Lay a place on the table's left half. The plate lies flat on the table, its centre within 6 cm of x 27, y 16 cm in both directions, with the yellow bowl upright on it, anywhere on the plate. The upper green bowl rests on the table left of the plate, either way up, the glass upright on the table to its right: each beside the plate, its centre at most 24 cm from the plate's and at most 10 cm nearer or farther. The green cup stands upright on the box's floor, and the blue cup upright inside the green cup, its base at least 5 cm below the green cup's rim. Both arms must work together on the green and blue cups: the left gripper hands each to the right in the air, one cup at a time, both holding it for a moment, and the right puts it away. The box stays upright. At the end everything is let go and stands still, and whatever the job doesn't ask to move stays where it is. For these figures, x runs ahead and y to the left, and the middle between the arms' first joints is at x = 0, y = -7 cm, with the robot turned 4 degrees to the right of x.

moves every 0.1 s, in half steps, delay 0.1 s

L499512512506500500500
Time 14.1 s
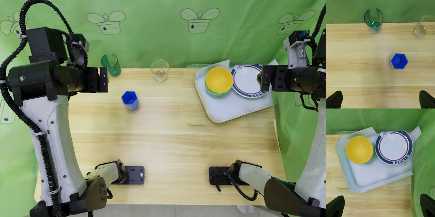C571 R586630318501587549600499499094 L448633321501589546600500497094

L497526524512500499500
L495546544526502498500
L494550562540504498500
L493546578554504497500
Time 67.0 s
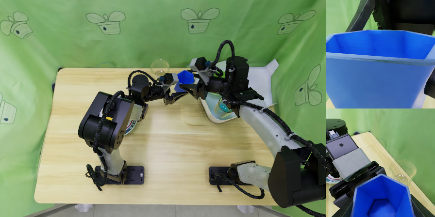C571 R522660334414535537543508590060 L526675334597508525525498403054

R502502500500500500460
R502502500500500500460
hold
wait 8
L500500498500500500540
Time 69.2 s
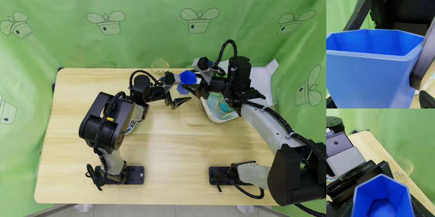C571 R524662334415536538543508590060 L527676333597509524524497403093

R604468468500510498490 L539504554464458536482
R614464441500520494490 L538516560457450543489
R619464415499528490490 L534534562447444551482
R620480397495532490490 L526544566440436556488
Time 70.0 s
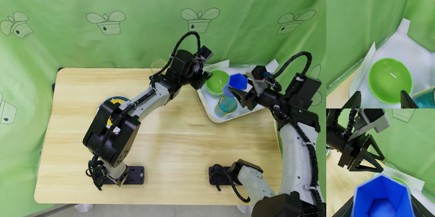C571 R567652324439542567572494569060 L549671349572552546562481424045

R488552459487496509490 L494584526436444556488
R484530471492496507490 L485572519445448551493
R483510479496496508490 L476562507455458541494
R485508481496496508490 L468558500464466534500
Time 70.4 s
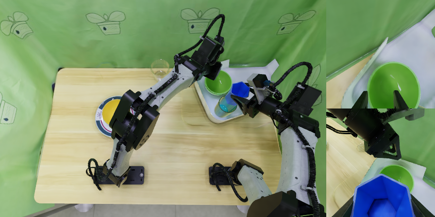C571 R569658321441545567574497568060 L555676355550575543580479444031

R485508481496496508490 L464554492474476526500
R485508481496496508490 L468544492481484521500
R487508483494498508490 L476536495487488515500
R491504487496498508490 L484528499491490509500
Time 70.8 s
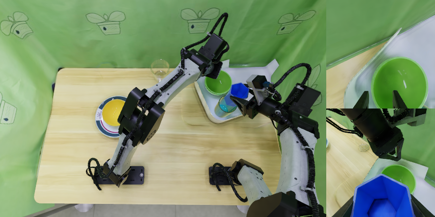C571 R568658319439545566573498568060 L553680355539584539586482453029

R494502494 L488524501494492508500
R498502496 L488524501496492508500
L490522501496494508500
L494514502498496504500
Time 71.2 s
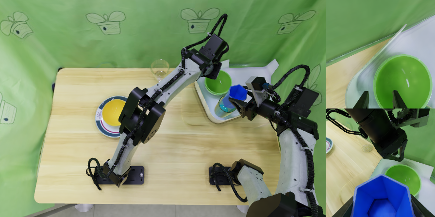C571 R567659318437544565572501569060 L552682354536585538588483455029

L498504502
hold
L500496502
L500496502
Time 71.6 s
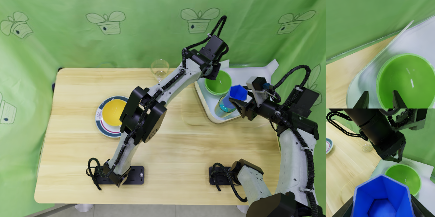C571 R567659318438544565572501569060 L551683354534586537589484457029

L500496502
L502496502
L502496502
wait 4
R500514502 L502514500
R498528502 L502532498504500500500
R498538504 L502546496
R501536510 L500558494
R503540514506500496490 L502550496
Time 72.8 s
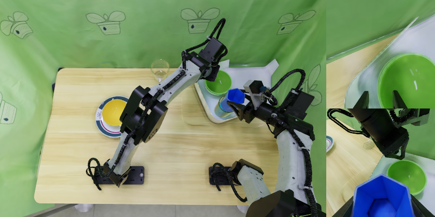C571 R566663317437544564572503569060 L551687354534586537589484457029

R503556512 L506542502
R505560514502502494490 L504534502
R507558516504502494490 L504528500
R509550519506502494490 L500526498
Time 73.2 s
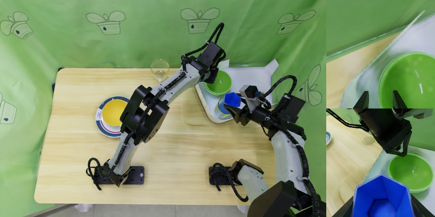C571 R566673316436544563572505569060 L551690354535585539589484456029

R509544517506502494490 L498526496
R507526516506502494490 L498528494
R507508516506502492490 L498528494
R507498516506502494490 L498524494
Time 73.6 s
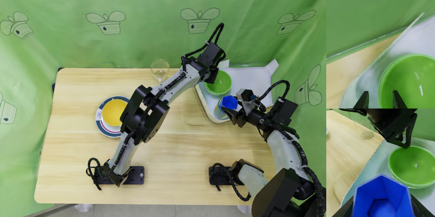C571 R566680317437544564572504569060 L551691354535585539589484456029

R507498514504502494490 L500516496
R507500512 L500506498
R505500510
R505502510
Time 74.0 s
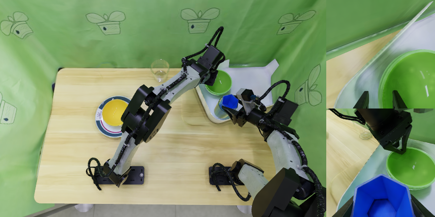C571 R567679317437543565572502569060 L551694354534586539589485456029

R504502508
R504502506
hold
hold
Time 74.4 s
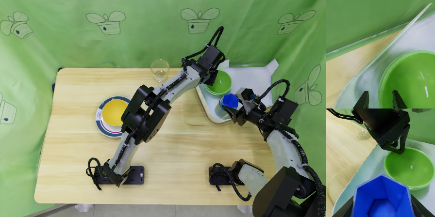C571 R567680318438544565573501569060 L551694354534586539589485456029

hold
hold
hold
L498500500500500500471
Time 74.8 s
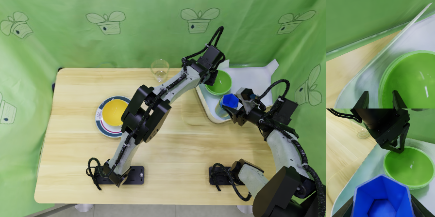C571 R567680318438544565573501568060 L551694354534586539589485456029

L498500500500500500471
L500500500500500500490
hold
hold
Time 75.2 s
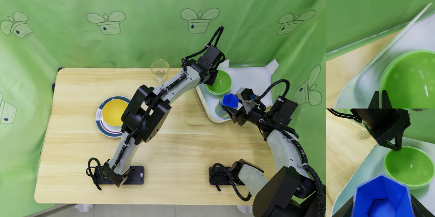C571 R567680318438544565573501568060 L551694354534586539589485456004

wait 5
R500496500500500500535 L500476500
R500498498500500500535 L498452500
R500498498500500500530 L500414500
R498500496 L500380502
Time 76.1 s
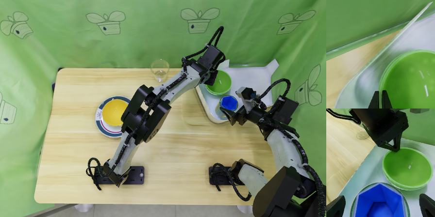C571 R567679319439544566573500568093 L551693353533586538589485457004

R500492492 L484348499
R505484488 L461336488500498496497
R509472487 L404362468498496498497
R509464483 L364372456500492496497
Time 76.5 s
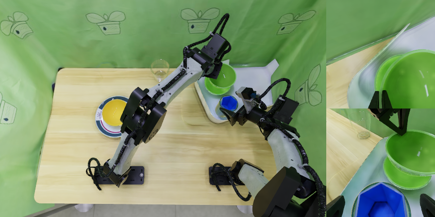C571 R567678319438545565573501569094 L550679354533587538589485457004

R511458479 L331396454502490494497
R510456475 L324422455502492492497
R481448485494496500500 L337446454503496490497
R456442497490494495500 L346460455505498490497
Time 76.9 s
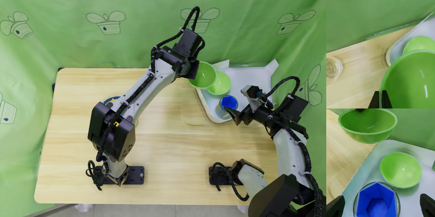C571 R570672318440546566573499568094 L523668347528588539593486466004

R415466521483494485492 L356458457507500488497
R391496539475498478492 L360452461511502487497
R380524559470506472490 L360450461513504485497
R391530582472516464494 L358456457513504487497
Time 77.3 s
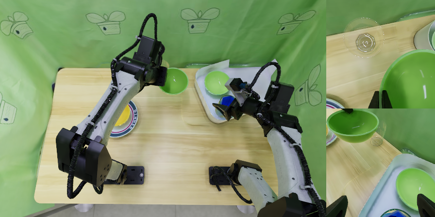C571 R552666319435554553563498578085 L495668340525589539595484474004

R398528602476520460491 L361464451511506489497
R399524608480522459493 L363470446507508490497
R399522606482520459490 L365474440505510490497
R396526598482518459494 L368476436503510490497
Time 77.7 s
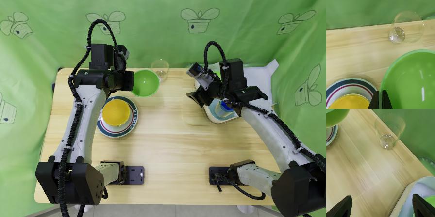C571 R529670332445573541559499581073 L468665335524587544597482482004

R403532582478516459492 L372478434503512490497
R410538571476514458495 L378476432505514490497
R424540556476512460493 L380472437507514488497
R437542546476510462495 L379470447507514488497
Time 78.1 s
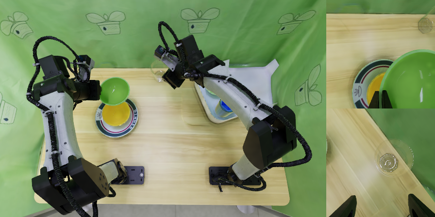C571 R506671347457583535558495581063 L440666326522587544598481490004

R456544529476510464495 L379476453509514489497
R469542520478508467500 L381480453509514489497
R490540505480508473500 L389504453509514489497
R502538498483508475500 L396526458509512489497
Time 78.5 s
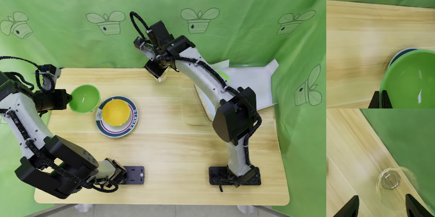C571 R493673355466589530558494581058 L416667320521587544598480493004

R518536493485508479500 L414558465509510487497
R520532493489506483500 L426576471511508489497
R520532493493506488500 L449580487512508493497
R518528497495506490500 L464580500516508497497
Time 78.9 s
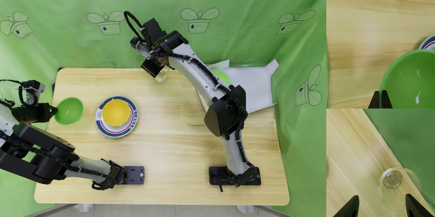C571 R491674355472592526558495581058 L396681312525588541597475494004

R516528501497506490500 L490570507516508497497
R516528499497506490500 L501560510514506495497
R514528499496504492500 L503540510514504497497
R510526499494504494500 L501526510514502497497
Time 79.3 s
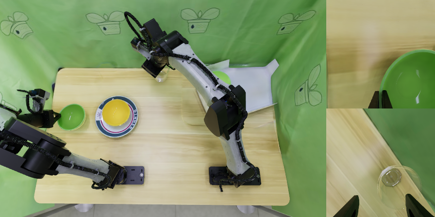C571 R492674355474593526559494581058 L392695311525587541597476492004

R508524496494502494500 L504508508514502495497
R506518496496500496500 L508498506512502493497
R504506498 L510494505511502491497
L512496503511502491497
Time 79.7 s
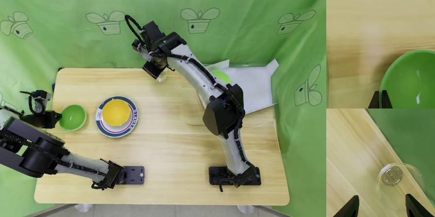C571 R493678355477594524560494580058 L391698312524587543597478491004

R500492500 L512496503509502491497
R498492500 L512496503509502491497
R498492500 L512496501507502490497
R498492502 L512494501504500492497
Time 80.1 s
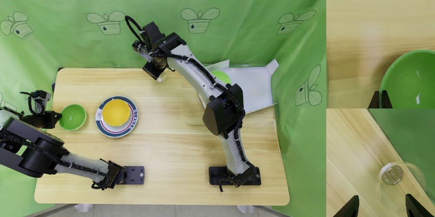C571 R494678355477594524560494580058 L391698312525586545597477490004

R498492502 L510494501502500494497
R498492502 L510494499
R498492502 L510496497
R498492502 L508496496
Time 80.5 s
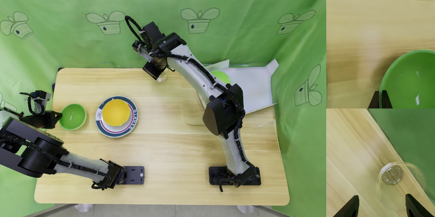C571 R494678355477594524560494580058 L392698312526584547597476489004

R498492502 L506496496
R498492502 L504496496
R498492502
R498492502
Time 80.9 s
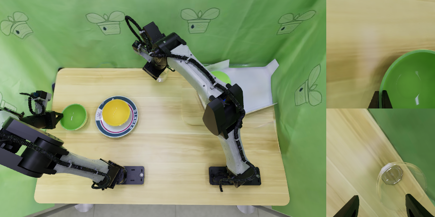C571 R494678355477594524560494580058 L393698312528584546596474489004

R498492502
R498492502
R496514500 L498496500500500500527
R494536498 L498496500500500500527
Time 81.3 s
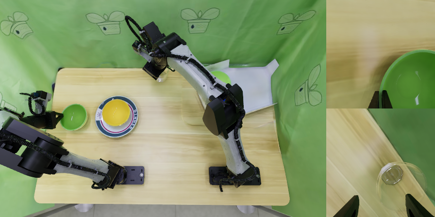C571 R494678355477594524560494580058 L393698312528584546596474489007

R494550498 L498496500500500502519
R492544502 L494496502
R487526509508500506500 L494474502
R485520511510500507500 L494454502
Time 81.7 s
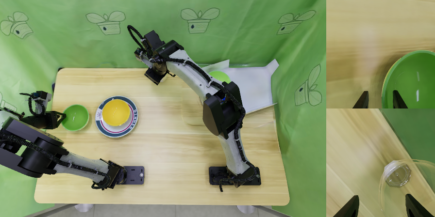C571 R495689353479596521560495580058 L394697312529584546596473489030

R485506509508500506500 L496418500504500506505
R487494509508500506500 L496386498506500508505
R488486507506500504500 L517374479513500517534
R490488503 L540378462521500523531
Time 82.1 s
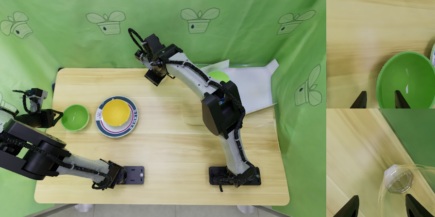C571 R494692354478595523560495580058 L393688311527584547596475490042

R492488502 L551408457521502521531
R492488502 L546440463517504517515
R492488502 L525474483509504511508
R494488502 L512496495506504504500
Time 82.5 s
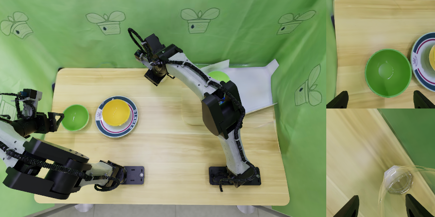C571 R494692354478595523559495580058 L400672305517581556599487489080

R496488502
R498488504
R498490504 L498496502
R498490504 L498498502
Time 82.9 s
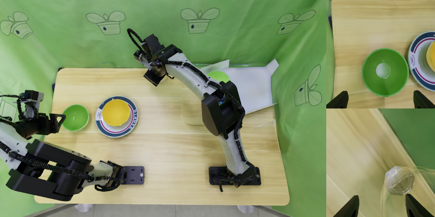C571 R493692354478595523559494580058 L401672304518581556598487488080

R498490504 L498498502
R500492504 L498498502
R500494504 L496496502
R500496502 L496496504
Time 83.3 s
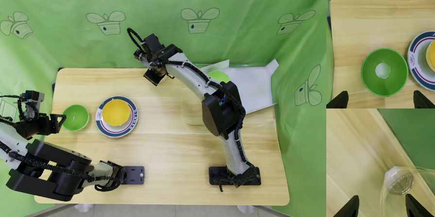C571 R493691354477595523559494580058 L401672304518581556598487487080

R500498502 L494496504
L494498502
L494498502
L496498502
L496498502
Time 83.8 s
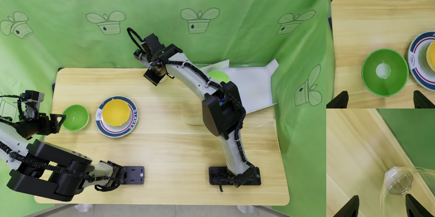C571 R493691354477594524559494580058 L401672304518581557598488487080

hold
hold
hold
R500498502500500500460
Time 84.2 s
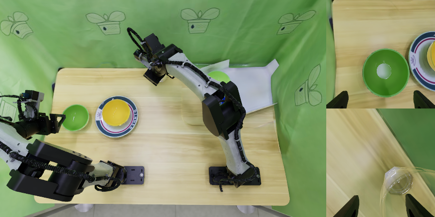C571 R493691354477594524559494580058 L401672304517581557598488487080

R500498502500500500460
R500500500500500500462
R502504498500500500481
R502506498498500500495
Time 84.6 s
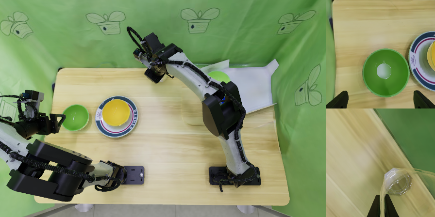C571 R493690354476594525559494580006 L401672304517581557598488487080

R502506496
R502506496
R502506496
R502482496
R502458496
R502420494
R500388494
R491406445
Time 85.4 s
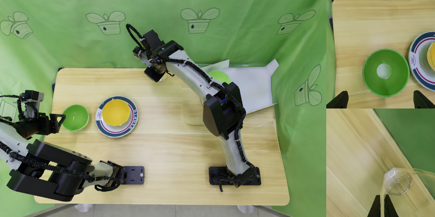C571 R493684354477594525559494580005 L401672304517581557598488487080

R491446391
R488492337490500495496
R475506324492500498496
R468508338
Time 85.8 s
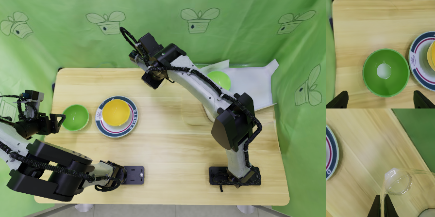C571 R491675337477595521558496581005 L401672305517581557598488487080

R469506356504506506496
R475526388506510508496
R479546413508510506496
R484562459508512504496
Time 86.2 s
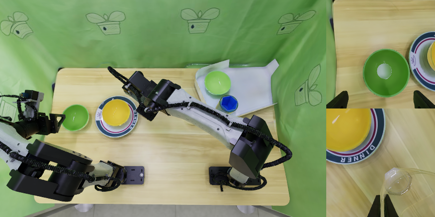C571 R487678309475595518556499583005 L401672305517580557598488487080

R488566493508510502496
R489552515510510505496
R489546521510506505496
R493536520508504502496
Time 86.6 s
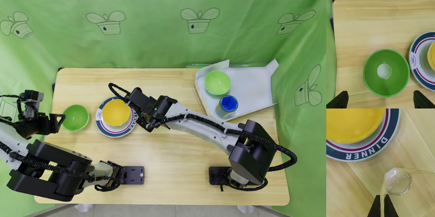C571 R486686304474595519558499581005 L401672305517580557598488487080

R497528516506504498496
R499524512
R501524510502502496496
R505524510502502494496
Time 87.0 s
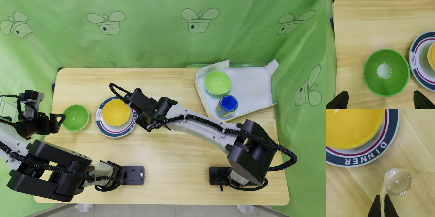C571 R485687305472594521559499581005 L401672305517580557598488487080

R506526508502502494496
R506524506500502494496
R506524504500502494496
R504518502
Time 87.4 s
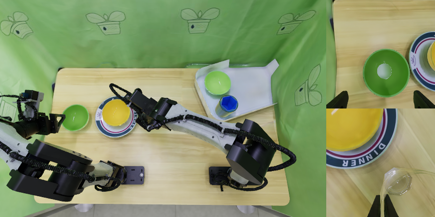C571 R485688306473594523559498581005 L401672305517580557598488487080

R502512500
R500504500
hold
hold
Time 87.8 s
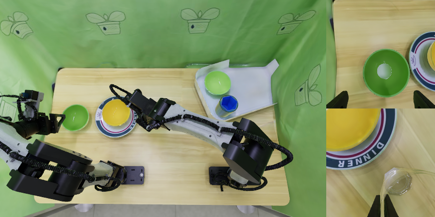C571 R485689306474594523559497580005 L401672305517580557598488487080

hold
hold
R502504498
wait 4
R502502498498500498540
R500502498498500500540
R500498498498500500528
R500494498
R500472498
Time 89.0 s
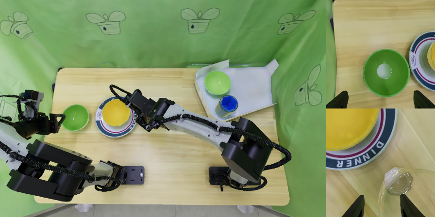C571 R485690306475594523560497580045 L401672305517580557598488487080

R500452498
R504418496
R504384494502498506500
R527376478509498517525
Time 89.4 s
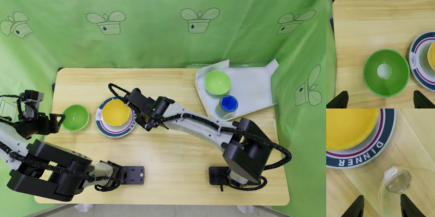C571 R485687306476594522560497580046 L401672305517580557598488487080

R557378459517498525525
R563398454516498527523
R552424463517498525511
R521456485511500517506
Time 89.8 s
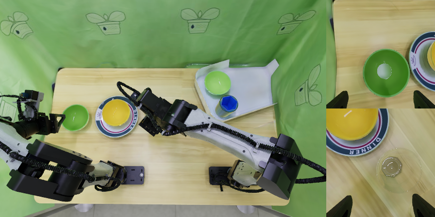C571 R493673301467590528560497580077 L401672305517580557598488487080

R506476494507500510500
R498478500506500508500
R498478500506500508500
R500478500506500508500
